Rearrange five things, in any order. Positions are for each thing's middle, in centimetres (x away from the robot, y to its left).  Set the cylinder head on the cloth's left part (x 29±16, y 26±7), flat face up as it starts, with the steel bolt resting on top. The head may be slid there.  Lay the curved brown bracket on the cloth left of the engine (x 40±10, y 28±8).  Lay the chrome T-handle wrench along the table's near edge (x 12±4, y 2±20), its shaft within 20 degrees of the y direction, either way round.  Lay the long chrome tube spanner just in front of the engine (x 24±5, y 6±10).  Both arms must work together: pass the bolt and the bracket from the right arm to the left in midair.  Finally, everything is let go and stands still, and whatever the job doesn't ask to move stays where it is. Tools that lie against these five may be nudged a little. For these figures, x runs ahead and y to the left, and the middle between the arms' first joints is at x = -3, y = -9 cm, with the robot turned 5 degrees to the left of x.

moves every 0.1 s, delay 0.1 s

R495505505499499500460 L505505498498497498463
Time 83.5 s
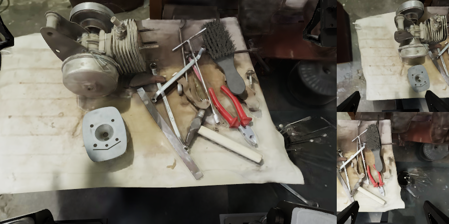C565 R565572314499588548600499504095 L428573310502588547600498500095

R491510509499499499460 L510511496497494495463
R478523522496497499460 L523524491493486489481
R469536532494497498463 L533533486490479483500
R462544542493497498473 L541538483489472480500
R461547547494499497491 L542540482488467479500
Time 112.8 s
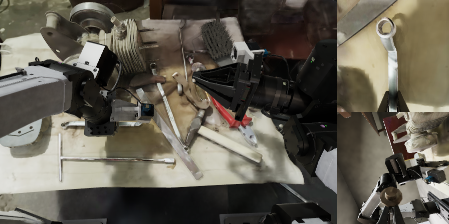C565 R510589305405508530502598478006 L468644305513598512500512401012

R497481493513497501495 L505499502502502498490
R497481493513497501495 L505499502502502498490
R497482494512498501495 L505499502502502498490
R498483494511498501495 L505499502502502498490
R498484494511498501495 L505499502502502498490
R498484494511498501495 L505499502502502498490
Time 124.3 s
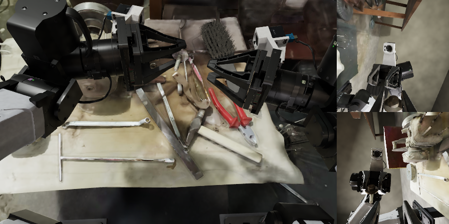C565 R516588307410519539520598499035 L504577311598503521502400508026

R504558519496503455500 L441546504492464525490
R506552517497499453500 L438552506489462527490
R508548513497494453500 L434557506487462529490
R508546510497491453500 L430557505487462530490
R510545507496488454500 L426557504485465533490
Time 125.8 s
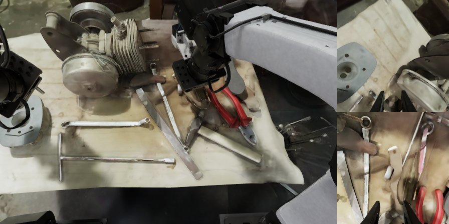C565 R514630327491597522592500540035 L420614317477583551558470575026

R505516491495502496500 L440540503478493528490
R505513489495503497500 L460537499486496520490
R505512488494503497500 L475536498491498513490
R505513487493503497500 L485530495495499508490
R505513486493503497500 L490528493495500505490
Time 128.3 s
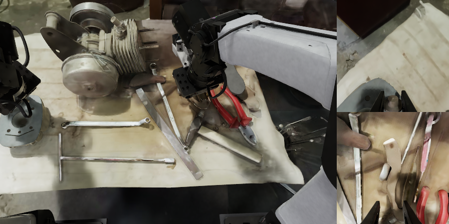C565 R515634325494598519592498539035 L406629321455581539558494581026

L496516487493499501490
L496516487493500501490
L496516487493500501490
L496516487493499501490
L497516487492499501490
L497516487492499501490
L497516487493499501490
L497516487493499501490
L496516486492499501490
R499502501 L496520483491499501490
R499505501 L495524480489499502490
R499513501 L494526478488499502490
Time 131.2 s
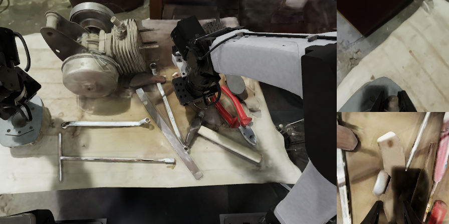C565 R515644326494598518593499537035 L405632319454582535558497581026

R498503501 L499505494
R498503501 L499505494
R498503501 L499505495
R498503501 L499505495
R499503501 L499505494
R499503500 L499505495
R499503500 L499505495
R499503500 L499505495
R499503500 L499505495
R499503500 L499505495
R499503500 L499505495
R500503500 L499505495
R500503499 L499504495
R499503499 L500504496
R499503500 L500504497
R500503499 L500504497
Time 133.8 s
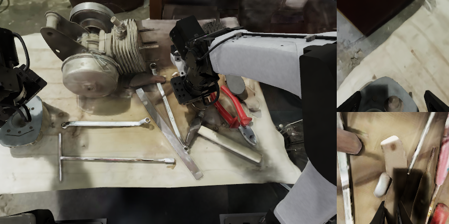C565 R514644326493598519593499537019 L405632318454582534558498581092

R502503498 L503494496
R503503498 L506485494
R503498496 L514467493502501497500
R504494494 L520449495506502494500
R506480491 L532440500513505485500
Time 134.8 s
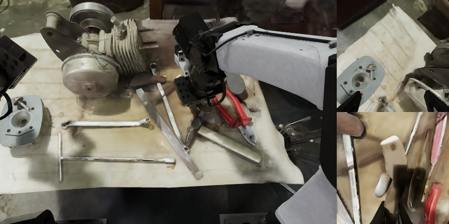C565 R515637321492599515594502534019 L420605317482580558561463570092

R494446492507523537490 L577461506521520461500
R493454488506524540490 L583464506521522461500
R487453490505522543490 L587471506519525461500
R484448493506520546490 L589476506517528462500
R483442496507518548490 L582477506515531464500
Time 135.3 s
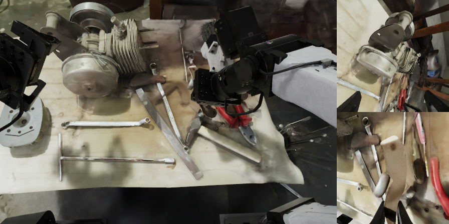C565 R516624315461588526592539505019 L446594318529562573549425545092

R483438496508515549490 L576475506514533466500
R483435494507511550490 L568475505513536469500
R483431493507508551490 L565477503512540471500
R483425490506501551490 L561479499512542472500
R484419486505495551490 L560478494512544473500
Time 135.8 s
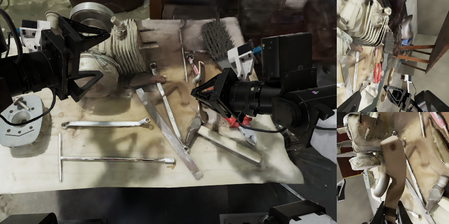C565 R514612310429558539557581484019 L471592321573537558529407523092

R485417483506489547490 L557479491513543474500
R486418478506484543490 L555478488513542476500
R489428479508484534490 L551478488512535480500
R492439480510486525490 L547479487512528484500
R496452485512490515490 L543480489511519489500
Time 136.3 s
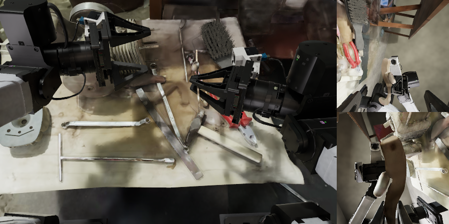C565 R510595306407518534511597479019 L493592322597510521508401510092

R498462489512493509490 L539483491509512493500
R500470492512496505490 L535487494507507495500
R501477493512497503490 L533490499506504497500
R502481494511498502490 L527492503505501497500
R502482495511499501490 L523492504504500498500
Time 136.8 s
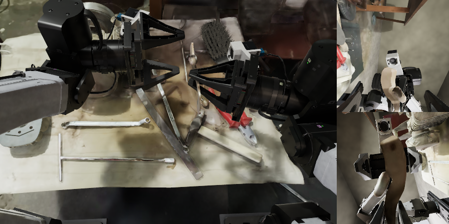C565 R509588304404508528502598480019 L507590319600502508502400504092

R502483496511499501490 L516493504504500498500
R502483496511499501490 L513493503503501498500
R502483496511499501490 L509493502503501498500
R502484496510500500490 L506494501503501498500
R502485496510500500490 L505493500503501498500
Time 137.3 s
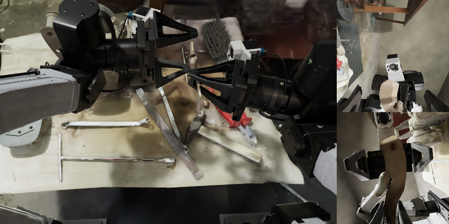C565 R509588304404507528501598481019 L512590320600502509502400504092

R502485496510500500490 L505494499503502499500
R502484496511500500490 L505494499503502499500
R502484496511500500490 L505494498503502499500
R502485496510500500490 L505495498503502499500
R502484496511500500490 L505495498503503499500
R502484496511500500490 L504495498503503499500
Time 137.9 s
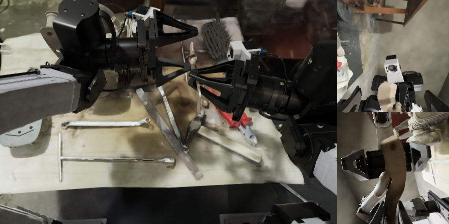C565 R509588304404507528502598480019 L512589321599502510501400503092

R502484496511500500490 L504495498503503499500
R502484496511500500490 L504496498503502499500
R502484496511500500490 L504496498503502499500
R502486497510500500490 L504496498503502499500
R501489498508500500490 L504496498503502499500
R500493499505499500490 L504496498503503499500
R500495500504499500490 L504496498502502499500
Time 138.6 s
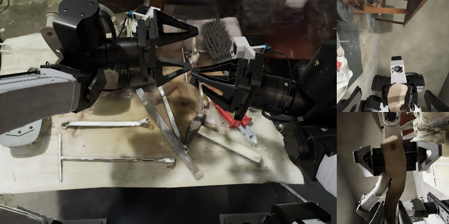C565 R509585303404505528501599486019 L512589321599502510501400503092

R500495500503499500490 L503496499502502499500
R500495500503500500490 L502496499
R500495500 L502496499
R500495501 L502496499
R500495501 L502497499
R501495501 L502497499
R500495501 L502497498
R500495501 L502498498
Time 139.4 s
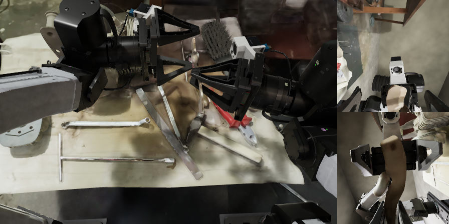C565 R509585303404505528502599487019 L513589321600501510501400502092

R500495500 L502498498
R500495501 L501498498
R500495501 L501498498
R500495500 L501498498501501499460
R500495501 L501498498501501499460
R500495501 L501499498501501500460
R500495501 L501500498500501500460
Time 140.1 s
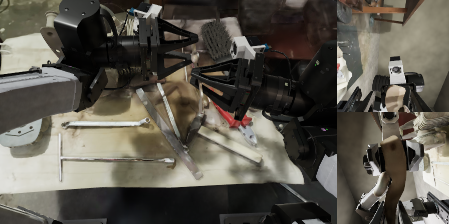C565 R509585303404505528502599487019 L513588321600501509501400501048

R500495500 L501500498500501500460
R500495501503500500490 L501501498499501500474
R500495501503500500490 L501501498499501500474
R500495500503500500490 L501501498499501500474
R500495501503500500490 L501501498
R500495501503500500490 L501501498
R500495500503500500490 L501500498
R500495501503500500490 L501501498
R500495501503500500490
R500495501503500500490
R500495501503500500490
R500495501503500500490
R500495501503500500490
R500495500503500500490
R500495501503500500490
R500495501
R500495500
R500495500
R500495501
R500495501
R500495501
R500495500
R500495500
R500495500
R500495501
R500495501
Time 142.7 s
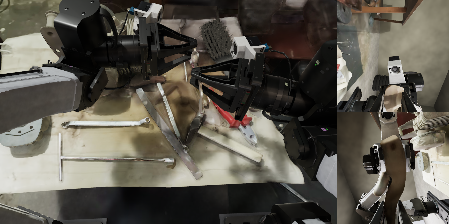C565 R509585303404505528502599487019 L513588321600500509500400500026

R500495500
R500495500
R500495501
R500495500503500500518
R500495501503500500518
R500496501503500500516
L496499505502498500490
R500502501 L496498506503498500490
R500503501 L496498505503498500490
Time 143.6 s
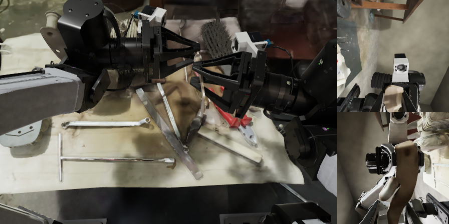C565 R509583303404504528502600492036 L514588319600501506500400504025

R505503499 L497498505504498500490
R511502498 L497498505504498500490
R522502497497503500500 L486498504504497501490
R531503496496506500500 L475499504504496501490
R536504502496515499500 L452501504504490509490
R536508506494521499500 L434498504505483516490
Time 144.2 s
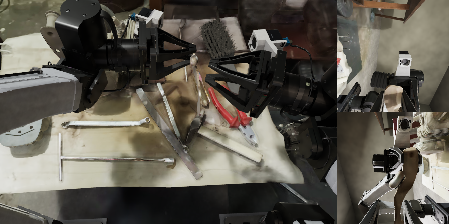C565 R519580303407503537502600498036 L509592320600504508503400508025

R532514510490523500500 L421493502508476524490
R532519515488526501500 L418499500508473530490
R528523517486525502500 L416510501505472534490
R525526516485523503500 L414519500501472537490
R519527513485517504500 L413522498497476538490
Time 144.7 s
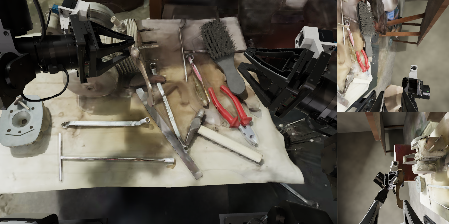C565 R530577306421502561505600502036 L476589323585531542530405508025

R515528511486513504500 L413520497496480539490
R510526508487509504500 L413517497494486540490
R507526506487506504500 L413519498491491540490
R505525504487504504500 L415524500486496538490
R504524503488503504500 L416527500483500537490
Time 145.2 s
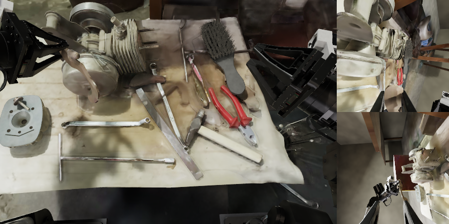C565 R533577308426503568505600501036 L443596326552566554563427527025

R503523502488503504500 L424529505483504534490
R503523502488503504500 L430529510483506532490
R502523502488503504500 L441533520484507528490
R502522502489503504500 L447534529485507525490
R502522502489502504500 L455538539487506520490
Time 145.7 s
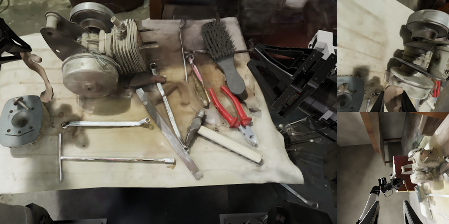C565 R533578308427503568505600500036 L420608335530587538582456536025

R502522502489502504500 L461540546488506517490
R502523502489502504500 L468541551488507515490
R502522501489502504500 L471541552488507514490
R501522501489502504500 L475540541489506512490
R502522502489502504500 L478540526490505510490
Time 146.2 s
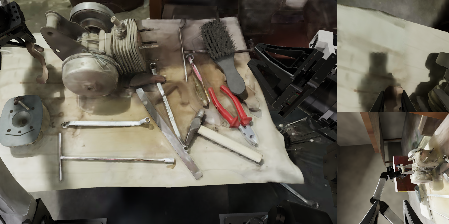C565 R533577308427503569505600500036 L408630362516596524591476535025

R502523502489502504500 L484536505491504508490
R502523502489502504500 L488531494493503506490
R501523502489502504500 L491521491495502505490
R502523502489502504500 L491516494498502504490
R502523502489502504500 L491510497499502504490
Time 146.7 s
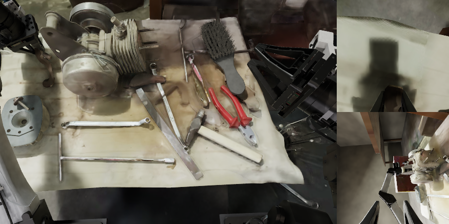C565 R533578308427503569505600500036 L406643364514598516592481535025

R502522502489502504500 L491508497499502504490
R501522502489502504500 L491507497499502504490
R501522501489502504500 L491508497499502504490
R502522502489502504500 L491507496499502504490
R502522502489502504500 L491507496499502504490
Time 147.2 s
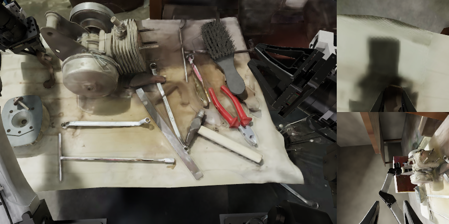C565 R533577308428503569505600500036 L406644364514598516592481535025

R501523501489501504500 L491506496499502504490
R501522501489501504500 L491504496499502504490
R501522501489501504500 L491504496499502504490
R501523502489501504500 L491504496499502504490
R501523502489502504500 L491504496499502504490
R501523502489502504500 L491504496499502504490
R501522502489501504500 L491504496499502504490
R502522502489502504500 L491504496499502504490
R502522502489502504500 L491504496499502504490
R501522501489501504500 L491504496499502504490
R501522501489501504500 L491504496499502504490
R501522501489501504500 L491504496499502504490
R501522501489501504500 L491504496499502504490
R501522502489501504500 L491504496499502504490
R501520501490501504500 L491504496499502504490
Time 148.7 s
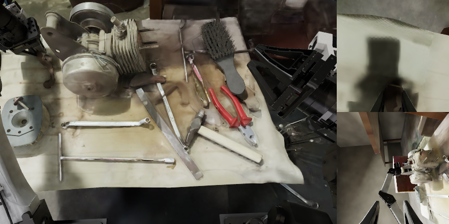C565 R533578308428504569504600499036 L406645364514598516592481535025

R501517501491501504500 L491504496499502504490
R501517501491501504500 L491504496499502504490
R501515501491501504500 L491504496499502504490
R501515501491501504500 L491504496499502504490
R501515501491501503500 L491504496499502504490
R501515501491501503500 L491504496499502504490
R501514501492501503500 L491504496499502504490
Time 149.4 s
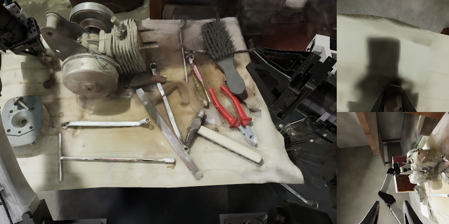C565 R533580308428505569504600497036 L406645364514598516592481535025

R501513501492501503500 L491504496499502504490
R501513501493501503500 L491504496499502504490
R501513501493501503500 L491504496499502504490
R501513501493501503500 L491501496499502504520
R501513502493501503500 L491498496499502504520
R501513502493501503500 L490490495499502504517
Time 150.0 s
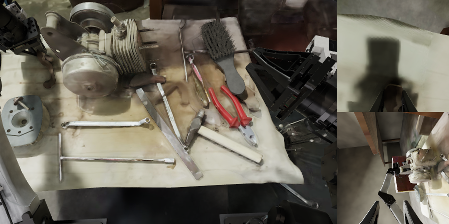C565 R533580308428505569504600496036 L407644364515597517592480535035

R501511501493501503500 L487484493498502505500
R501510501494501503500 L487466492501502506500
R501510501494501503500 L487449491504501507500
R501510501494501503500 L487443489509500509500
R501510501494501502500 L486436489515499511500
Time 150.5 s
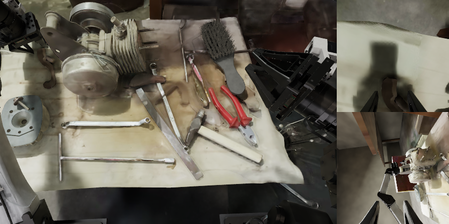C565 R533581308428506569503600495036 L407639364514597519592480534043

R501509501495501502500 L486449492514499510500
R501509501495501502500 L484466499510499509500
R501509501495501502500 L483483503506499507500
R501509501495501502500 L484495498501499505500
R501509501495501502500 L486496495500499505500
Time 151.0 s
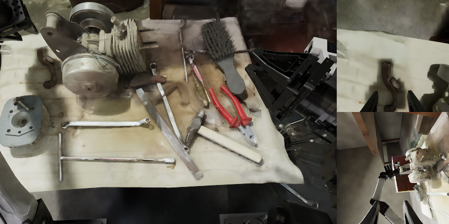C565 R533581308428506569503600495036 L407625363509594531593480531043

R501509501495501502500 L486496494499499505500
R501509501495501502500 L486496494499499505500
R501509501495501502500 L486496494499499505500
R501507500496501502500 L486496494499499505500
R500504500497501501500 L486496494499499504500
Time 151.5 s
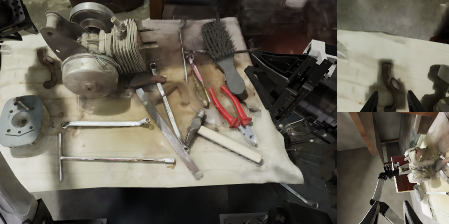C565 R534583308428507569502600492036 L407625363509595531593481532043

L486496494499499504500
L487495494500499504500
L487495494499499504500
R500497499 L487496494499499504500
R500497499 L487495494499499504500
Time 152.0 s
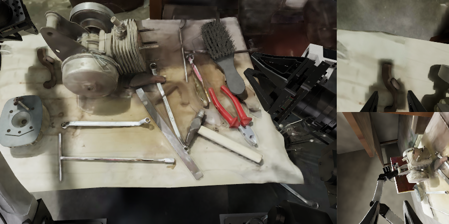C565 R534584308429508570501599489036 L407626363509595531593481532043

R499497499 L487495494499499504500
R499497499 L487495494499499504500
R499497499 L487495494499499504500
R500497500 L487495494499499504500
R499497500 L488495495500499504500
R499497499 L491495496500500503500
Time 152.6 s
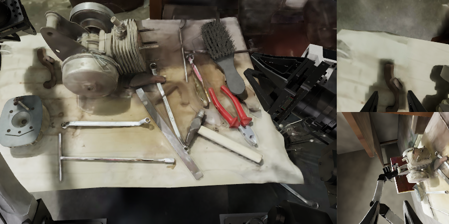C565 R534584308429508570501599489036 L404626363507595531593482533043

R499496499 L496494498
R500497499 L499494499
R500497500 L500494499
R500497500 L500494499
R499497499 L500494499
R499497499 L500494499
R499496499 L500494499
R499497499 L500494499
R499497499 L500494499
R499497499 L500494499
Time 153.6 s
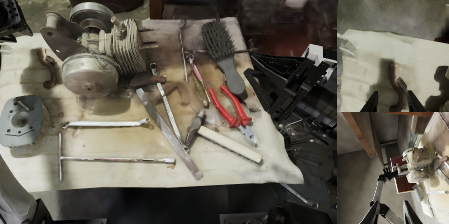C565 R534584308429508570501599489036 L403626362506595530593484533043

R499497499 L500494500
R500497500 L500494500
R500497500 L500494500
R500497500 L500494501
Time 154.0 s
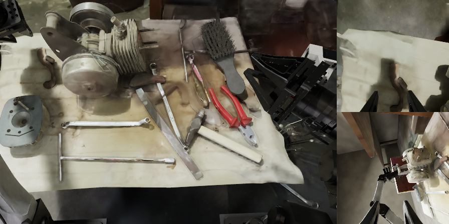C565 R534584308429508570501599489036 L403626362506595530593484533043

done
